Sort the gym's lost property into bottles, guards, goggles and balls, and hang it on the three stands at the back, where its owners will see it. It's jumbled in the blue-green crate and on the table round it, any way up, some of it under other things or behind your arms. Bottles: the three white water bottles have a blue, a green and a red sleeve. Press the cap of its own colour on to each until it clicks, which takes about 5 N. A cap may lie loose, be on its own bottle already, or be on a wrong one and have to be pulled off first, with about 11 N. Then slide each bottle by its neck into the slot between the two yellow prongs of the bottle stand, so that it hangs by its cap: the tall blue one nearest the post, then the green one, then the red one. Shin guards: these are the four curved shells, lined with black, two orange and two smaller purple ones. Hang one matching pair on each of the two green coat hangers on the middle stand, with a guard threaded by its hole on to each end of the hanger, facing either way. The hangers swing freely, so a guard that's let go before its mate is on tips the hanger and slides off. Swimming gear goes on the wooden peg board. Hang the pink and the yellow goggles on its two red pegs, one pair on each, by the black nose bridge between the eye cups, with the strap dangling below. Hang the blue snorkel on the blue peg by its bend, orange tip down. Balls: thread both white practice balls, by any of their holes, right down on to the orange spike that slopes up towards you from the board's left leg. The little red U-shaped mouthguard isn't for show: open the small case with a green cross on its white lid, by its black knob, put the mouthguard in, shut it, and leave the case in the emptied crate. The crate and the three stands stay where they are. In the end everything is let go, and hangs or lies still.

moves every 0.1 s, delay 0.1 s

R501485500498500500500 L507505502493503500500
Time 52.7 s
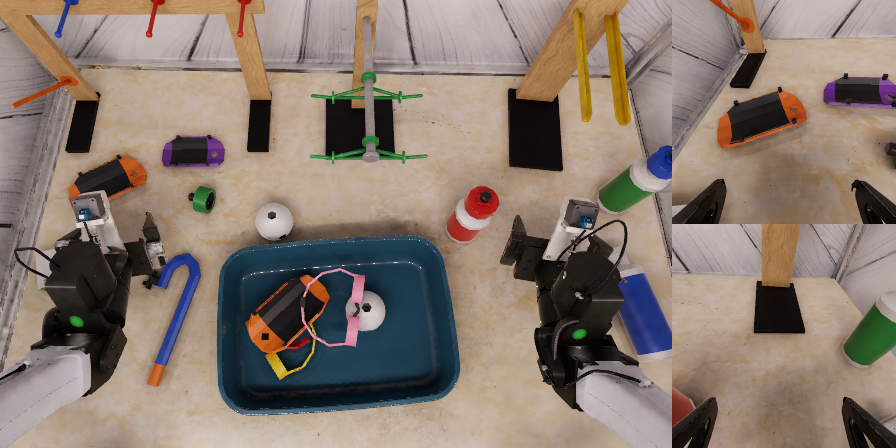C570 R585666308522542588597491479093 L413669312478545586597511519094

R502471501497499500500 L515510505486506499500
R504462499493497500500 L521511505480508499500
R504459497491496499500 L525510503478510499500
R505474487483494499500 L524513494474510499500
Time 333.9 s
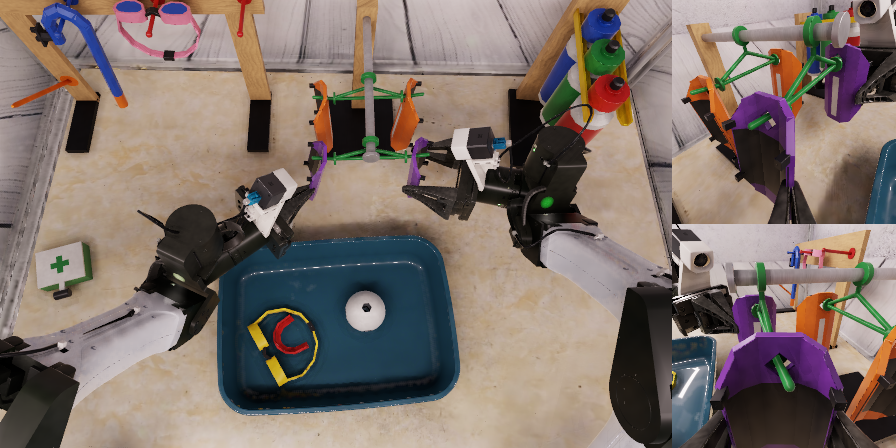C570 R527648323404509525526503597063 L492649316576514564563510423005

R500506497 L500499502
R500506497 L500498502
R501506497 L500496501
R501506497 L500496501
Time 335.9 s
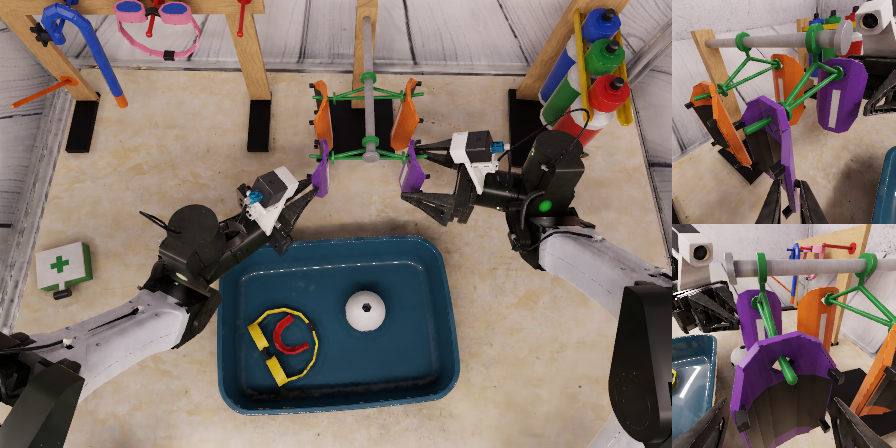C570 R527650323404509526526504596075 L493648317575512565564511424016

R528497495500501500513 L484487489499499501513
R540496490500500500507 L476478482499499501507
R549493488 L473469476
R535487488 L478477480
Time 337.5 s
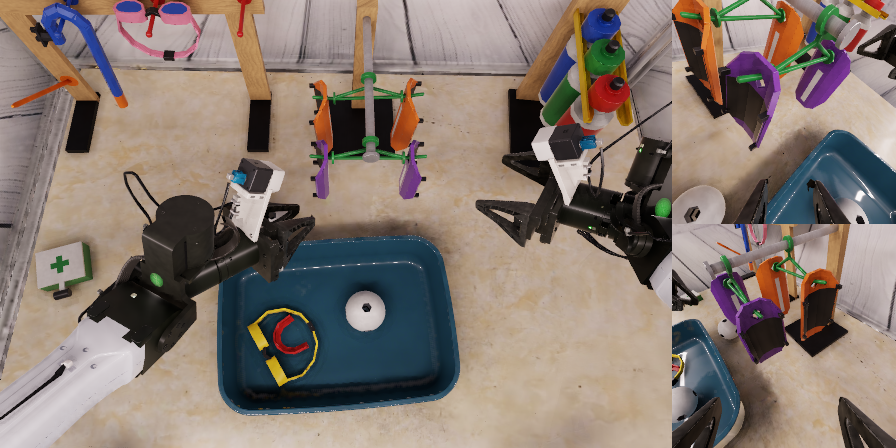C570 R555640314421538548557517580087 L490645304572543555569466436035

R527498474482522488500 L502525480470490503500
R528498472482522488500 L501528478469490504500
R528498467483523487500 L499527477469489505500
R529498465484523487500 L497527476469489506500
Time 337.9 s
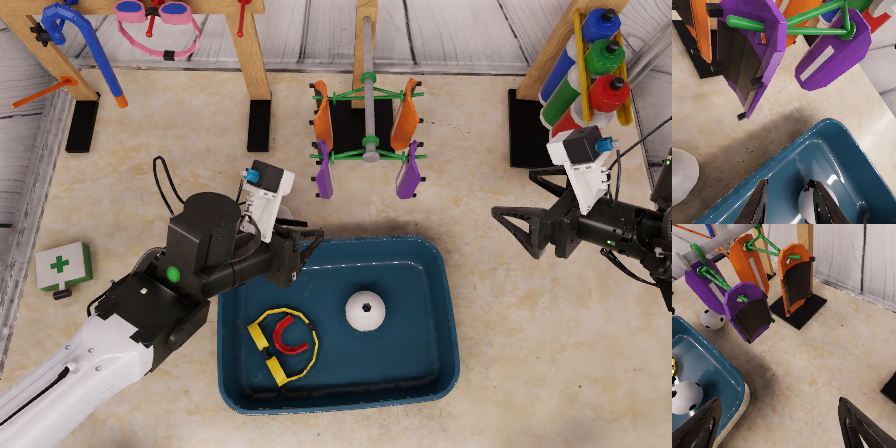C570 R561638308436554555573520565087 L493649299567557547574452452035

R530499461484523487500 L495525473470488507505
R531500459484523487500 L494524471470487508505
R532502455484523487500 L492523469471486509500
R533503452485523487500 L490521468471486510500
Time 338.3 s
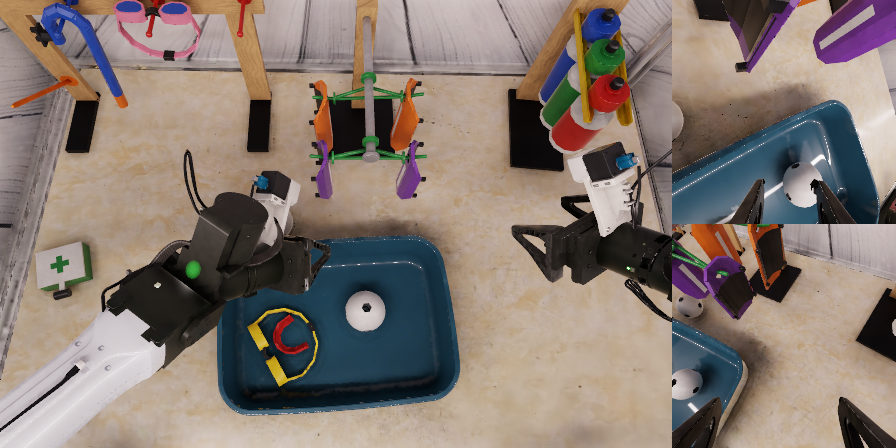C570 R568635298455567559587517546087 L494653293560571537580446473039

R532503450486523487500 L488520467472486512500
R532502449486523487500 L486518466473486512500
R525503459489518490500 L486515472479488511500
R525503459489517490500 L483514471480488512500
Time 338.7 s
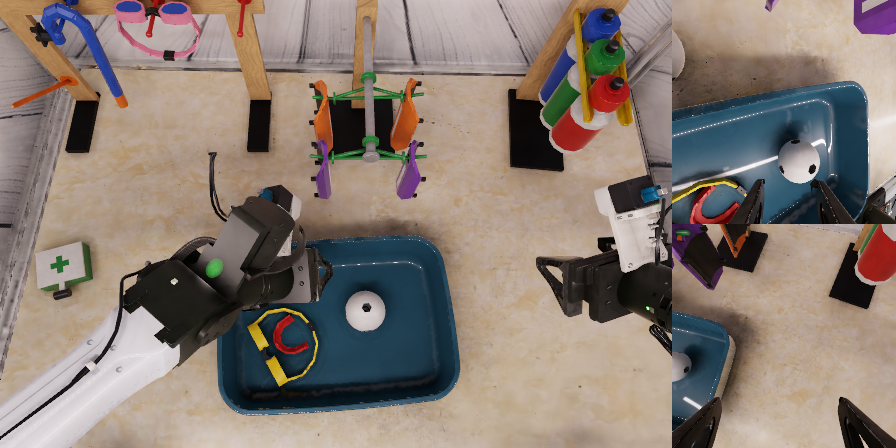C570 R575634286476578558596510527087 L494656286551582527586449494039

R526503456490518490500 L482513470480488513500
R523502460491516491500 L484510473482490512500
R516501470494512493500 L482509469481488513500
R511502482496507496500 L479508466480486515500
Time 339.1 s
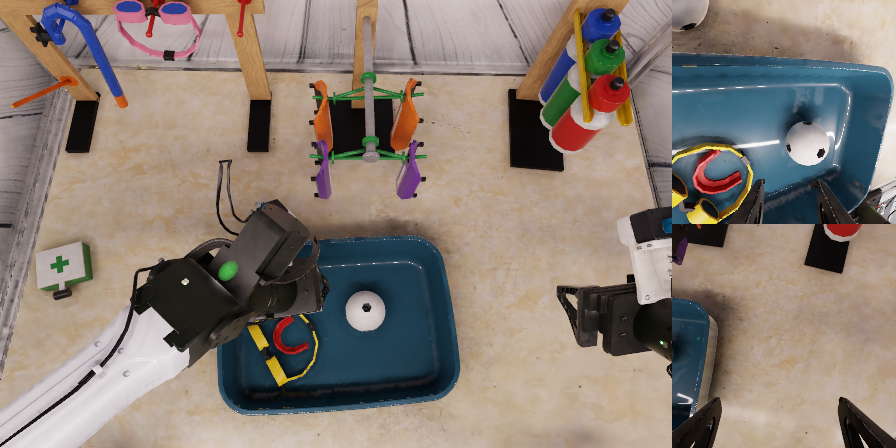C570 R580634275490584554599503513087 L493657280542589519589456510039

R507503490497505498500 L477507461479485518500
R505502492498503498500 L474505459478484520500
R504500493499503499500 L470504457479483522500
R504500494 L466503456479482524500
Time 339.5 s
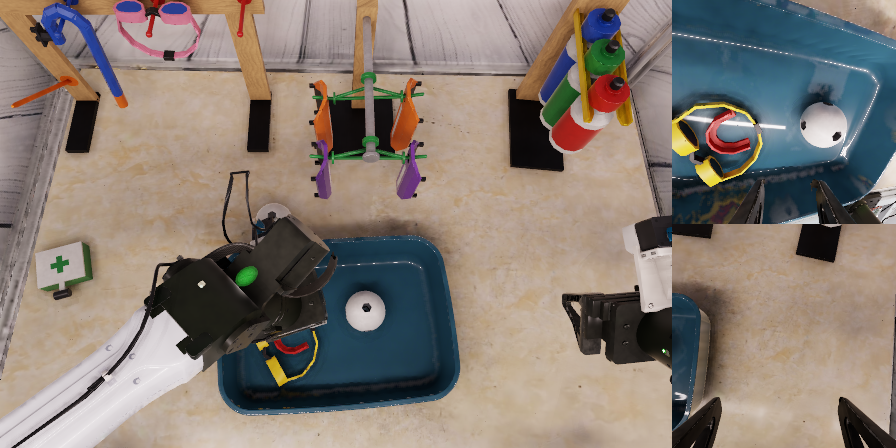C570 R581635273494585552600502509087 L491657272530595509591469527039

R503499495 L462503455480482525500
R502499496 L461504457482482526500
R501499498 L464504465485486522500
L469510471489490518500
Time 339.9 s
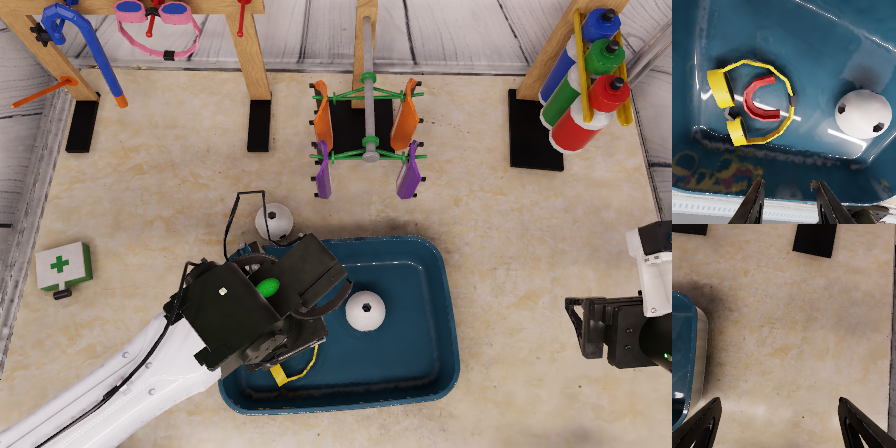C570 R582635272495585552600501507087 L486657263513599499590488543039

L473514478492493514500
L476516480493495512500
L476518481493496512500
L479515484494497510500
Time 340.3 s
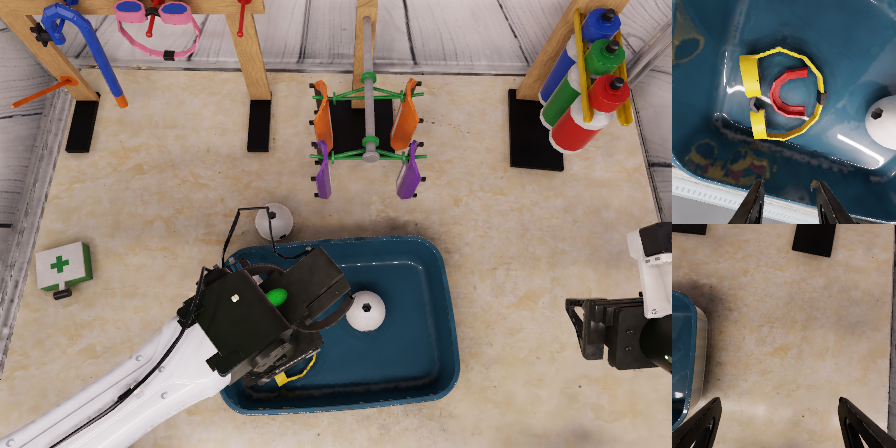C570 R582635272495585552600501507087 L483660259505600495587498549039

L481514485495498509500
L482514485495498509500
L482514485495499509500
L482513486495499509500
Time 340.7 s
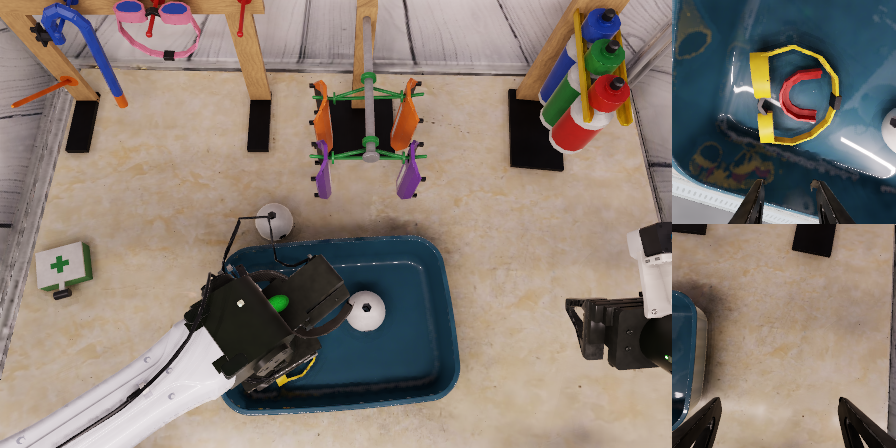C570 R582635272495585552600501507087 L482663258503600494586500551039

L482511487495499509500
L483508488495499508500
L483506489496499508500
L483506488496499508500
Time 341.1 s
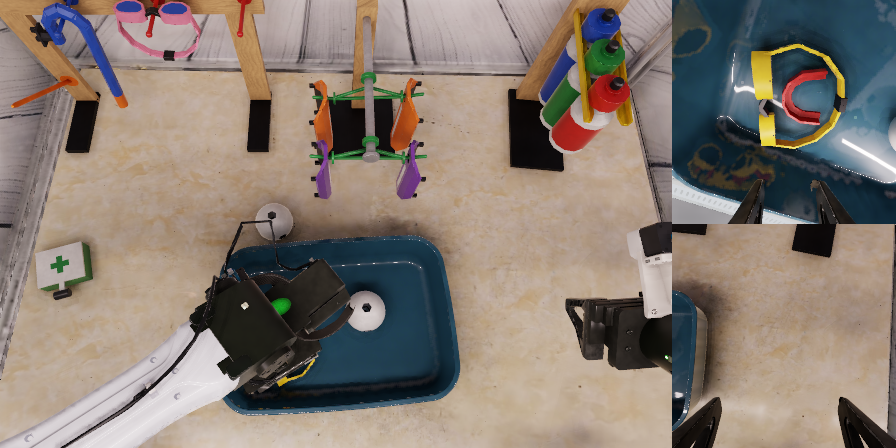C570 R582635272495585552600501507087 L482664257502600494586501552039

L482506488495500508500
L482506488495500508500
L484504489495500507500
L487502491496500506500
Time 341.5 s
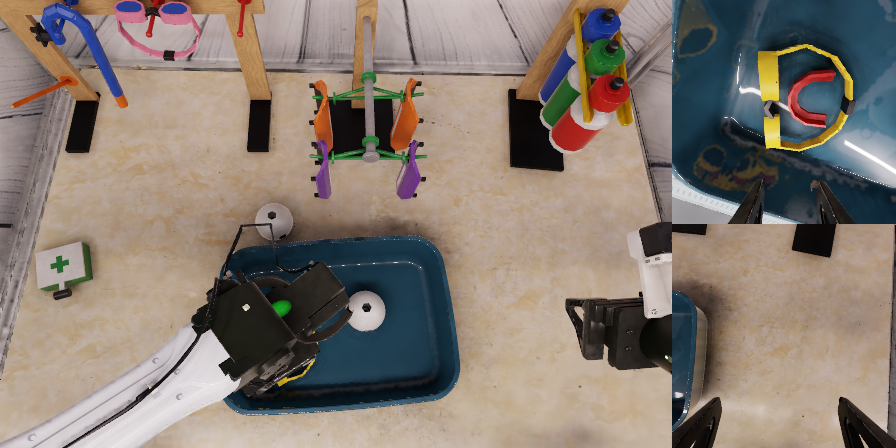C570 R582635272495585552600501507087 L480665256500600493585504552039

L490501494497500504500
L494500496
L497500498
hold
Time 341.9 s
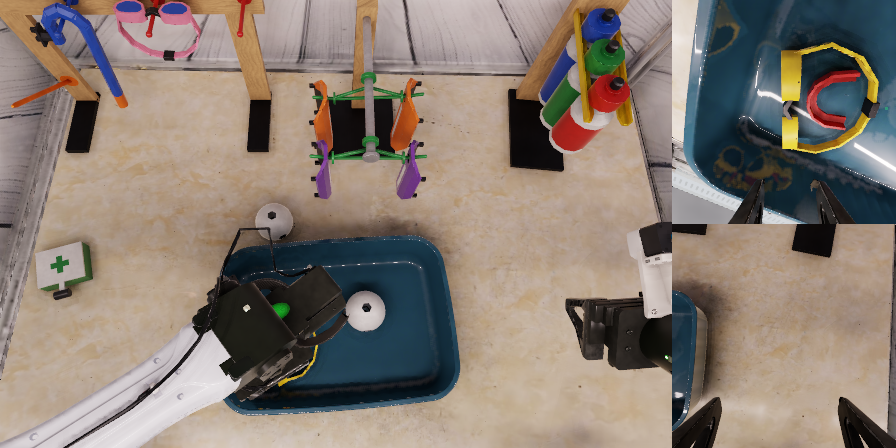C570 R582635272495585552600501507087 L478666254496599490585509552039

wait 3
L502507500502500501500
L503514499503501503500
L504520499504501504500
L507522500505500504500
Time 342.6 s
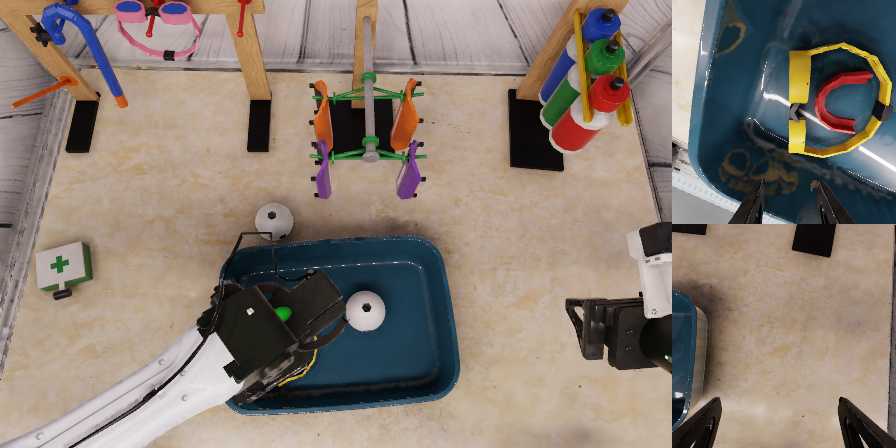C570 R582635272495585552600501507087 L476668253492599490585512551039

L507515503505499501500
L506507506505499499500
L506502506504498498500
L505500506503499498500
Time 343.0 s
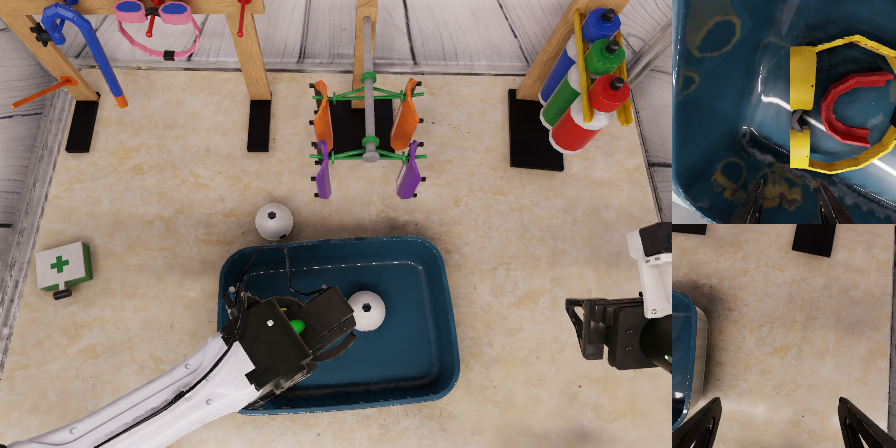C570 R582635272495586552600501507087 L477672252488599492585514550039

L505500504503499498500
L504500504502499498500
L503509503
L501516501
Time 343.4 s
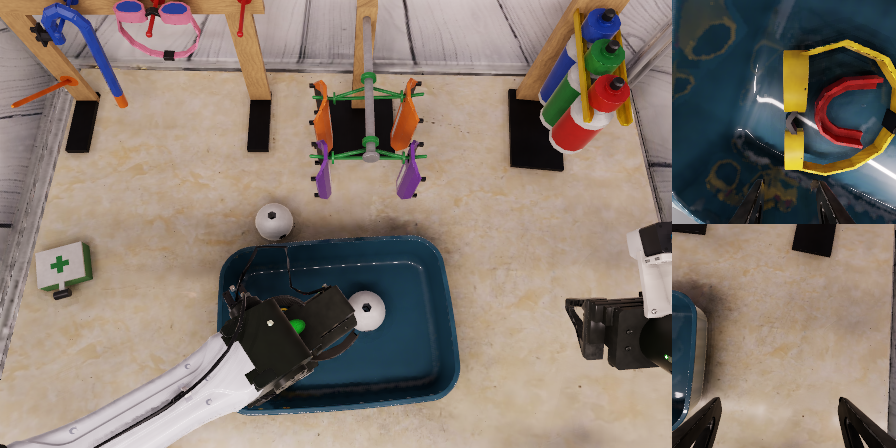C570 R582635272495586552600501507087 L478673253489599494585512551039

L499520500
L500515501
L502512502
L502511502
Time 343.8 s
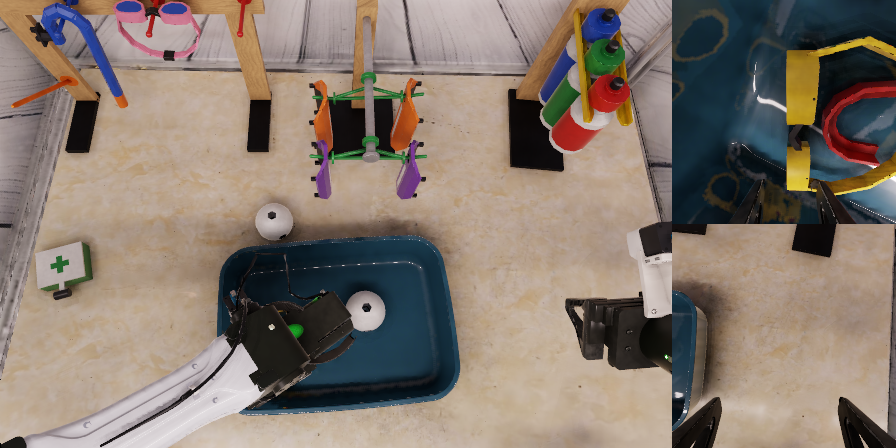C570 R582635272495586552600501507087 L477678253489599494585512551039

L501512501
L500512501
L501511501
L501510501
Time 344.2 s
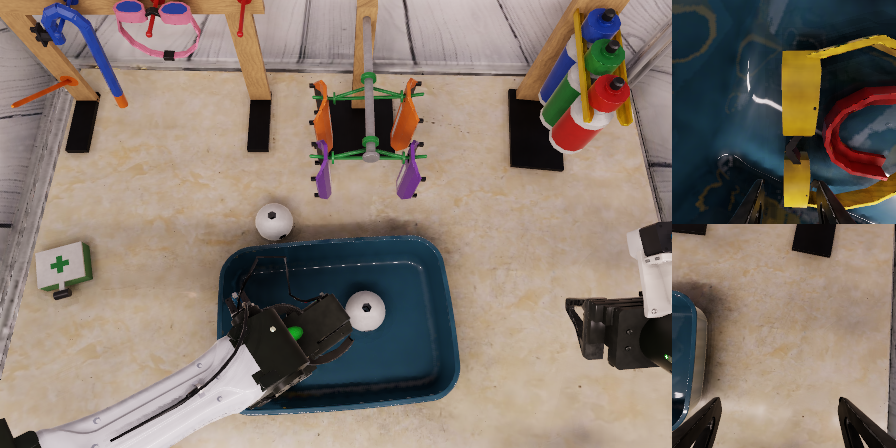C570 R582635272495585552600501507087 L477681252490599494585512551039

L500510501
L500507501
L500504501
L501502501
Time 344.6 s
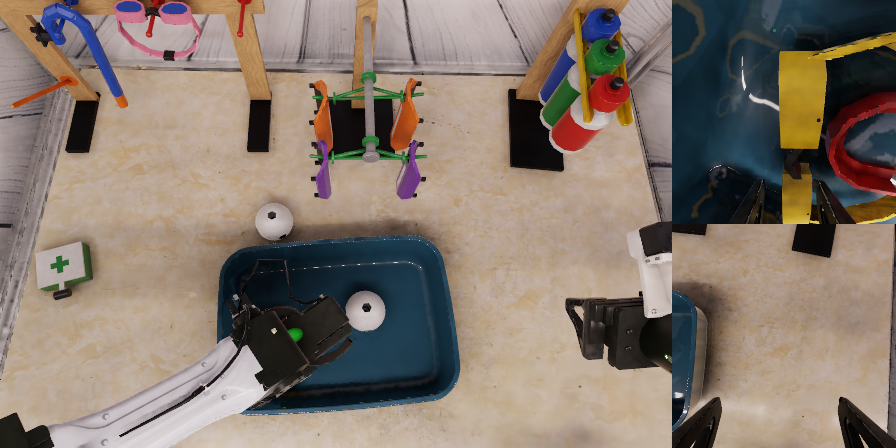C570 R582635272495585552600501507087 L477683252490599494585511551039

hold
hold
hold
L499501500500500501466
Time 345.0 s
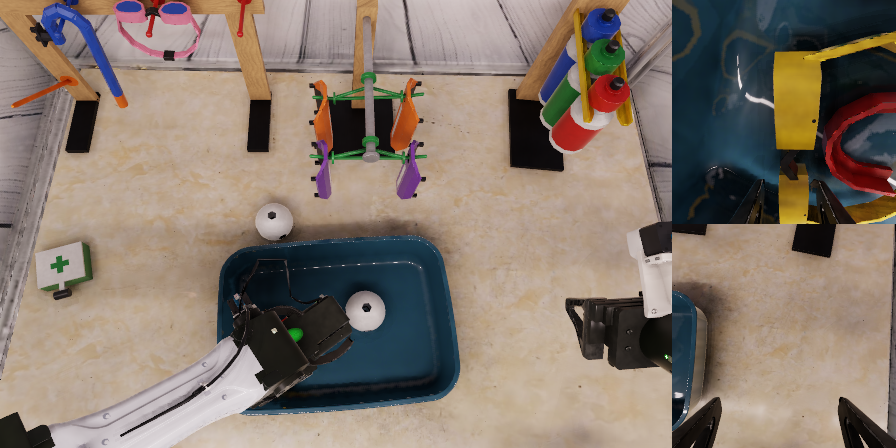C570 R582635272495585552600501507087 L477683253490599495585511551039

L500501500500500501466
L500500500500500500484
L499501500500499500491
L499501500500499500491
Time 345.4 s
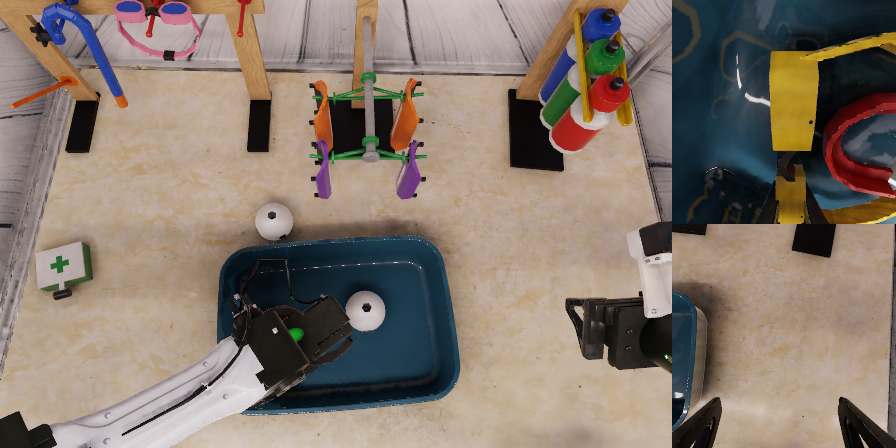C570 R582635272495585552600501507087 L477684253490599495585511551016

L499501499500500500491
L499491499
L499482500
L499469500
L500457500
L501461501
L499470500
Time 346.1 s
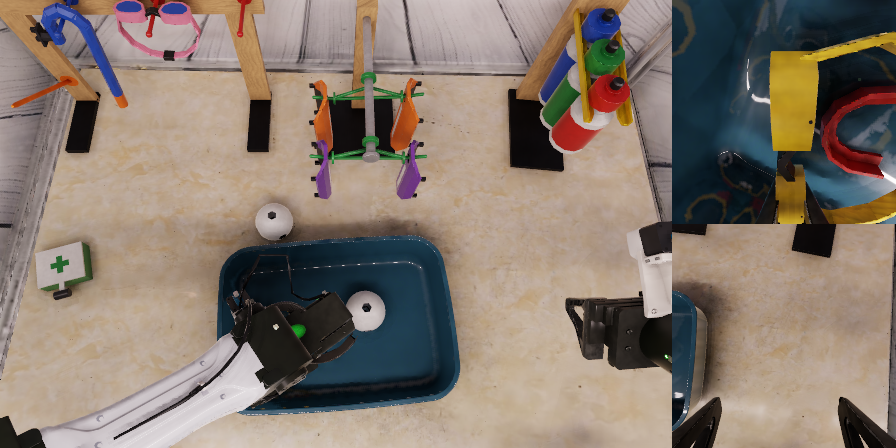C570 R582635272495585552600501507087 L477679253489599494585512551016

L496482498
L497487498
L500487500
L501487500
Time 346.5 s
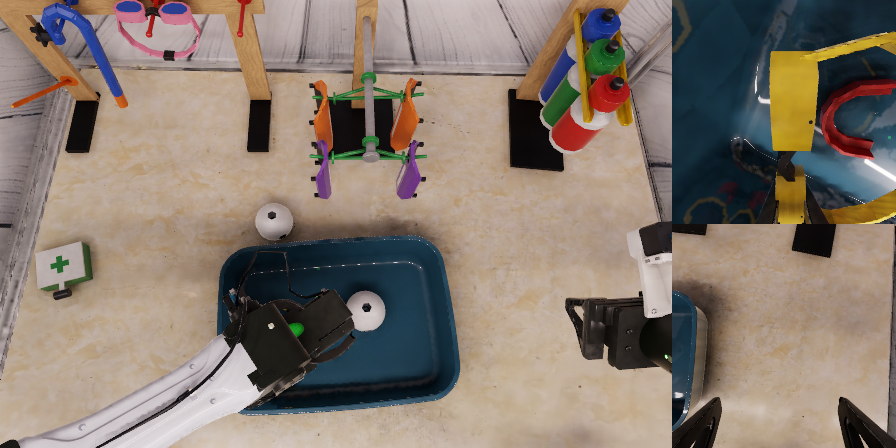C570 R582635272495585552600501507087 L477676252488599494585513551016

L502488501
L502490501
L501495501
hold
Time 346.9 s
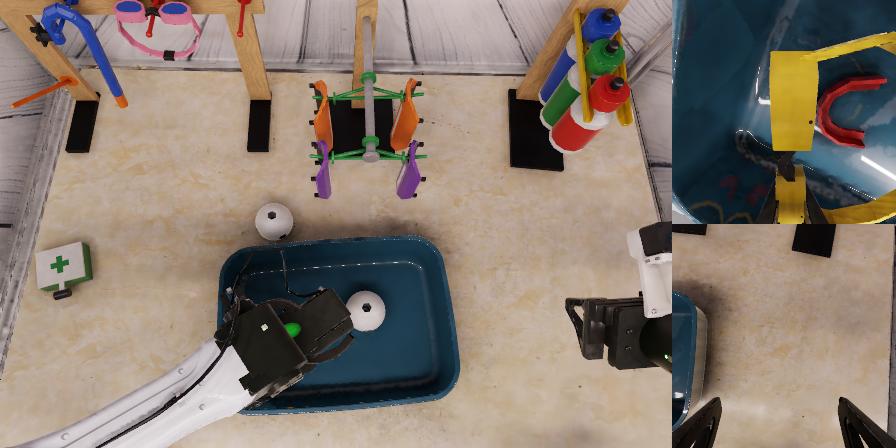C570 R582635272495585552600501507087 L477673253490599495585511552016

hold
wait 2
L503489507503506501490
L505476514506511501490
L505474523510517502490
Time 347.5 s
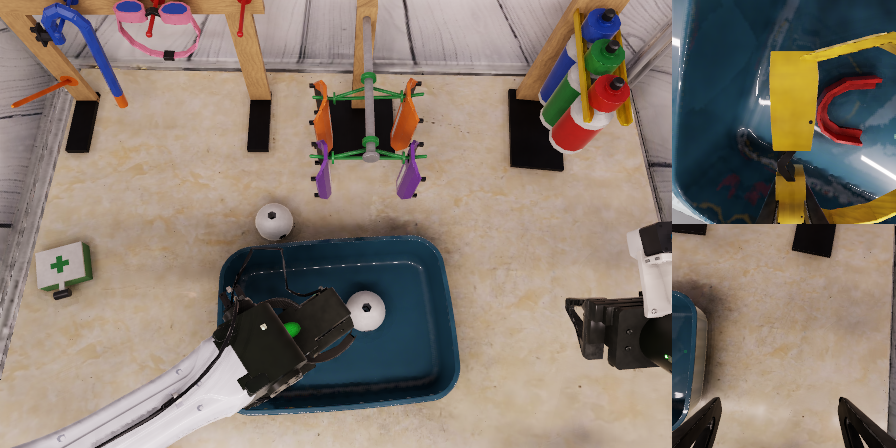C570 R582635272495585552600501507087 L477671254490599496586510551016

L502481527511521504490
L498490528512524507490
L498493530513525508490
L499494534514526508490
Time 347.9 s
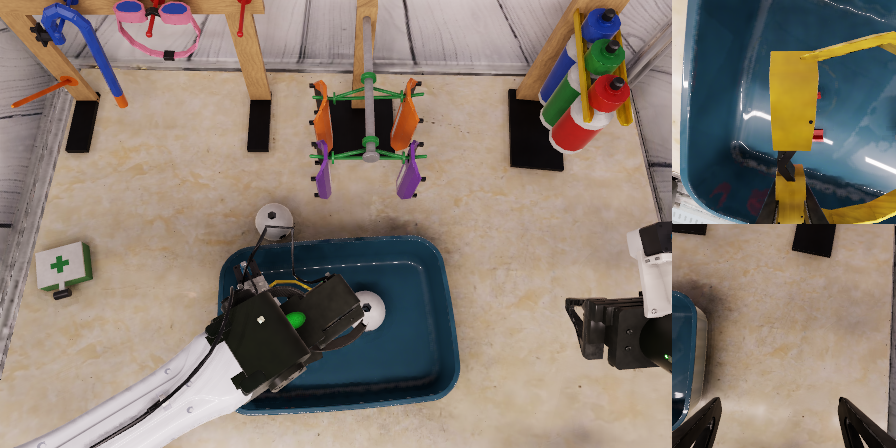C570 R582635272495585552600501507087 L479664261490599509593506535016

L501495537514526507490
L502494540515527507490
L501492544516526507490
L498489547517525508490
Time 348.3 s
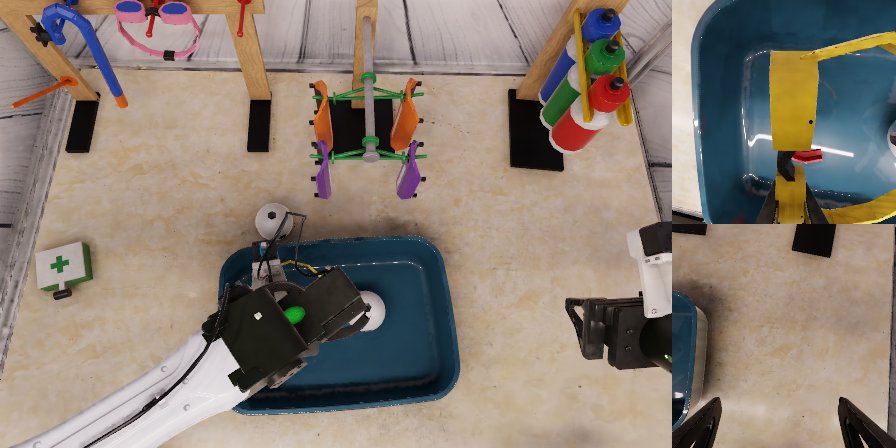C570 R582635272495585552600501507087 L479662269487596523599510513016

L495486548518525508490
L490482549519524509490
L485478548519524510490
L488482536515518508490
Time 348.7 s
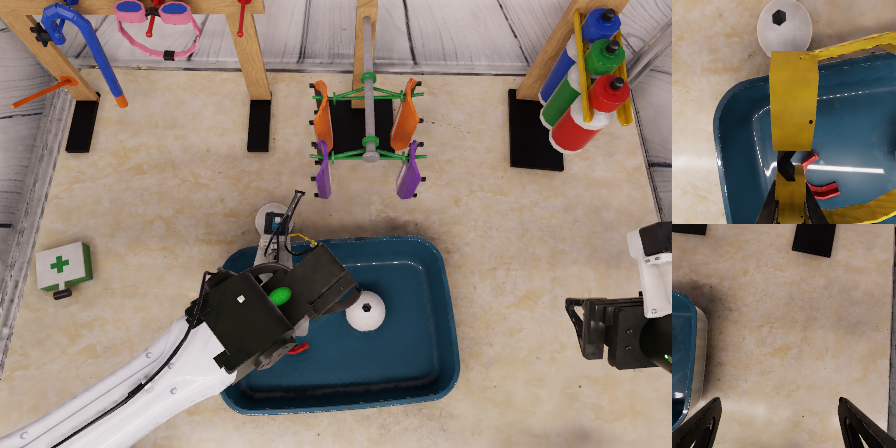C570 R582635272495585552600501507087 L476658281487591538598518492016

L486482534515517509490
L484482534515517509490
L484484531513514508490
L481479534514514509490
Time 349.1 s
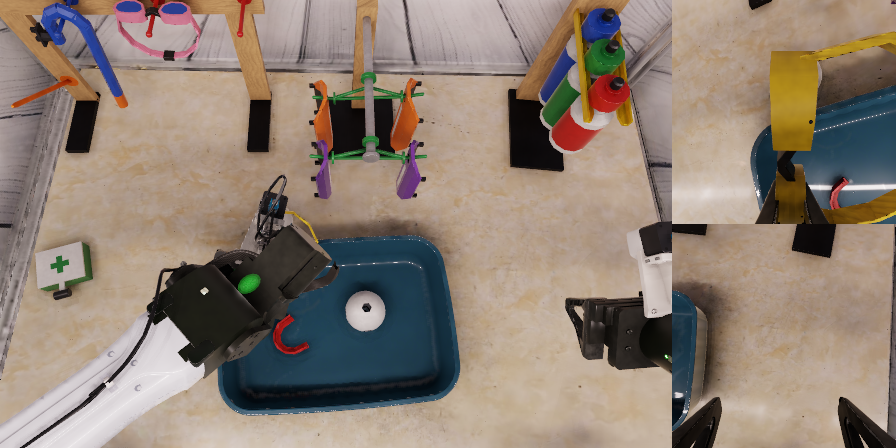C570 R582635272495585552600501507087 L470654289486586550594527479016

L481476535516515510490
L483479531514514510490
L480475533515514512490
L479471536517516513490
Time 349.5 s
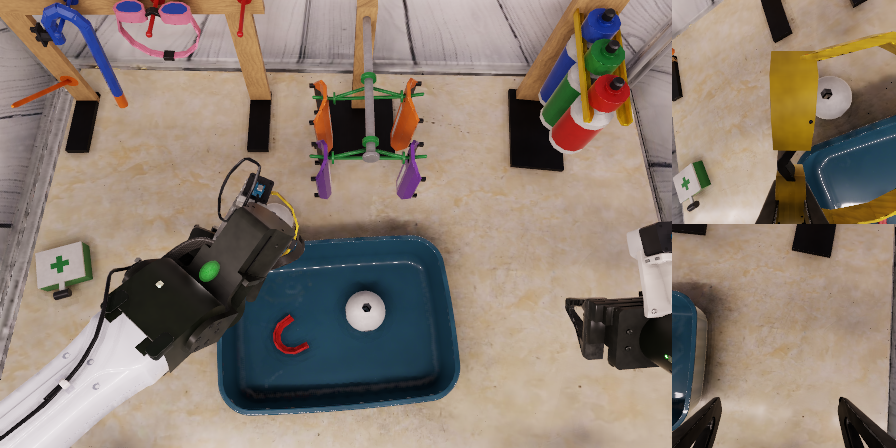C570 R582635272495585552600501507087 L463648297485579559588538471016

L477468539518517516490
L477465540519518517490
L484463541519518518490
L489463541519519519490
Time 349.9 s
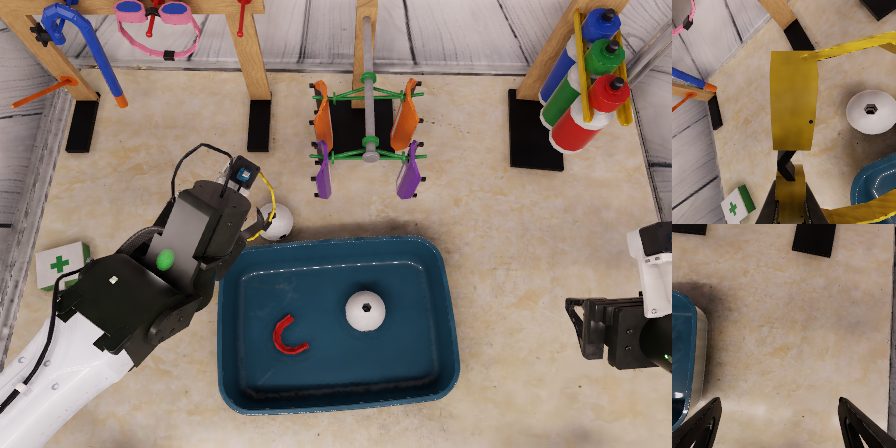C570 R582635272495585552600501507087 L454641306484570570576554464016

L494463541519518520490
L498462541519518520490
L502462541519518520490
L505462542519517520490
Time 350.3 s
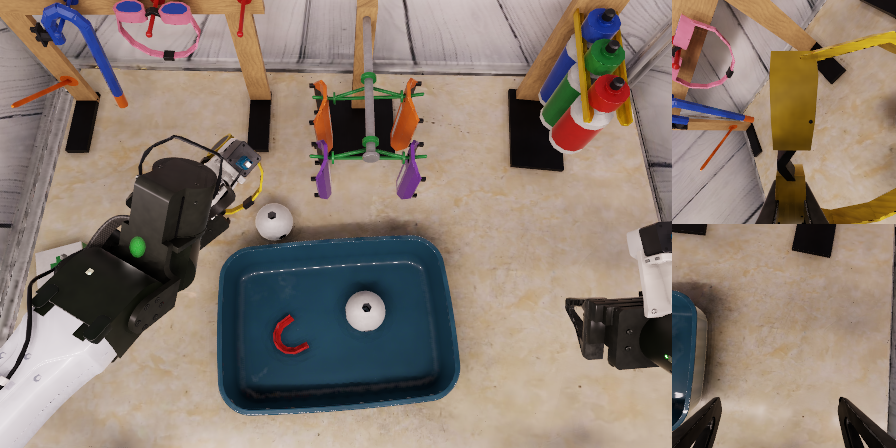C570 R582635272495585552600501507087 L451634315485558580557571460016

L509463544518517520490
L513465546518517520490
L517462547519517519490
L519459547520517519490
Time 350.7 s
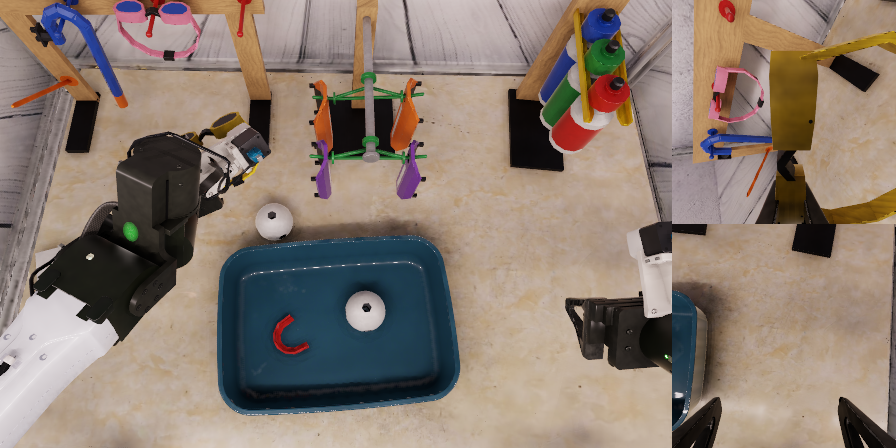C570 R582635272495585552600501507087 L451628325486547587534585460016

L521457549521516519490
L521458548521515518490
L518464538518512513490
L514471534515509508490
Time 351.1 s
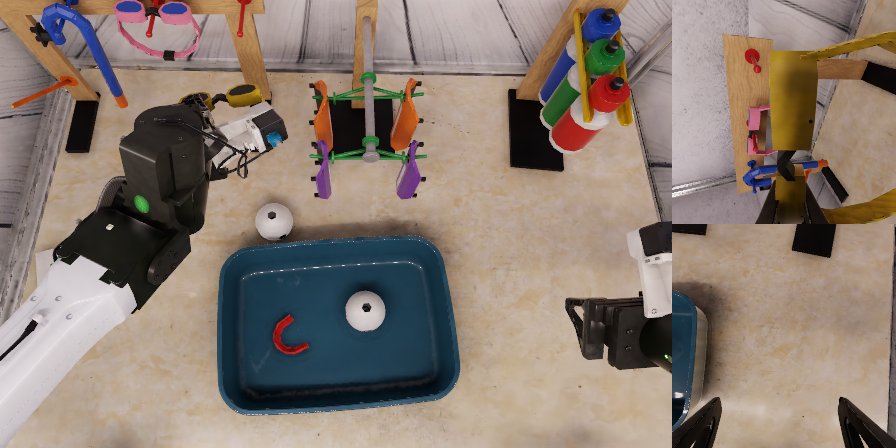C570 R582635272495585552600501507087 L455622336491534593511594467016

L511474531514507504490
L509477532513506502490
L508481528511505501490
L508483524510505500490
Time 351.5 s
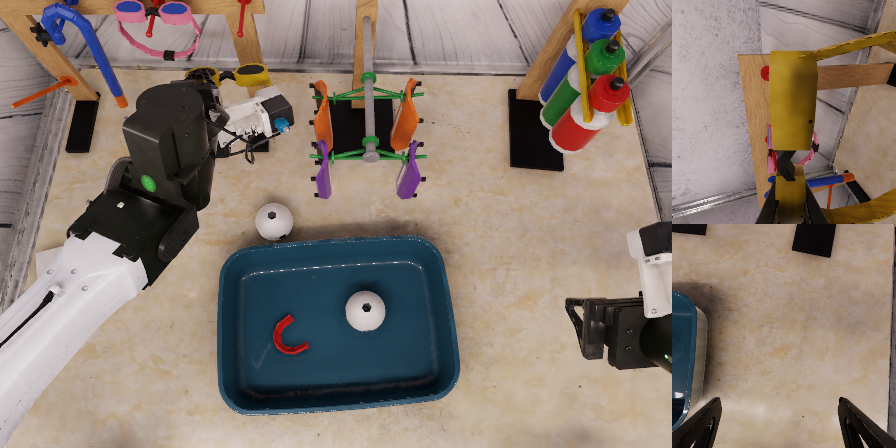C570 R582635272495585552600501507087 L457619343493529595502596471016

L508482522510504499490
L508483520510504499490
L507483520510504498490
L507485520510504498490
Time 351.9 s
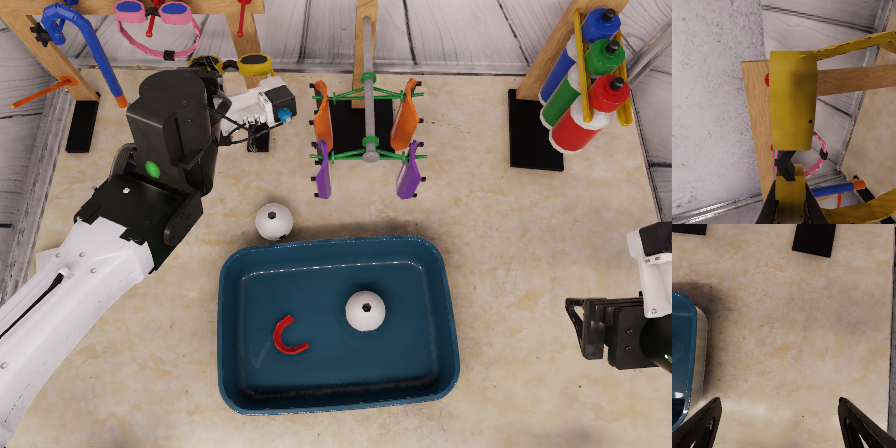C570 R582635272495585552600501507087 L458618347494528596499596472016

L506484519510503498490
L506484516509503498490
L506485513509503497490
L505485511509503497490
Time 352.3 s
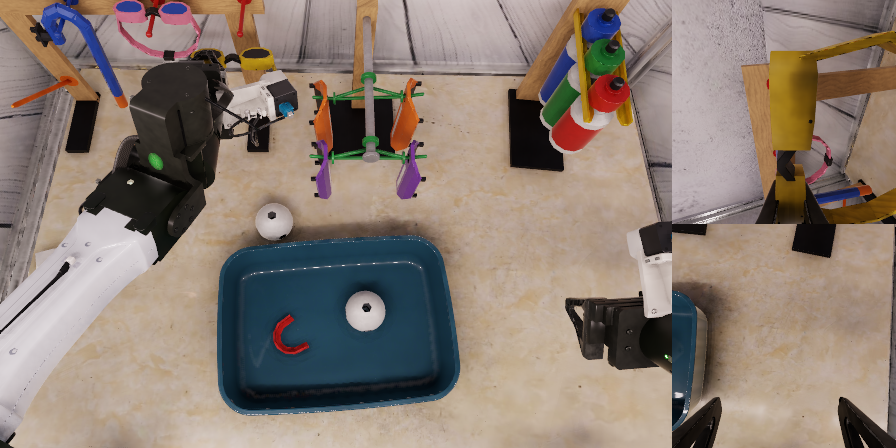C570 R582635272495585552600501507087 L459618349495527596498596473016

L505486510509503497490
L505486510509503497490
L505486510509502497490
L504488509508502497490
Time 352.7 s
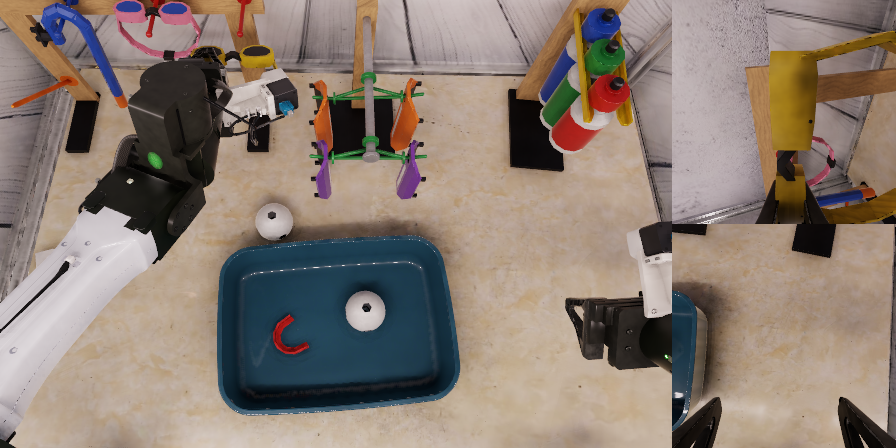C570 R582635272495585552600501507087 L459617350496526597498597474016

L504488507507501497490
L503487505506501498490
L501488503505501498490
L501491501503500499490
